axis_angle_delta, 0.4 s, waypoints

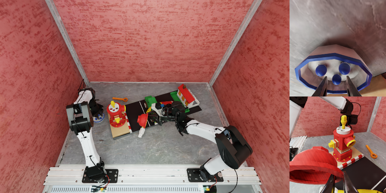R 290 29 200, 18 97 -18, 98 -18 0, 13. L 379 385 24, -14 -14 -98, 86 -50 -5, 31. Camera -119 58 886, 63 -1 -78, -1 -100 1

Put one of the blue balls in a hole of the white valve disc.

right position: 0.0 0.0 0.0; gripper: 0.0
left position: -0.2 -0.2 -0.2; rotation: -0.33 0.82 -0.46 0.5; gripper: 3.0
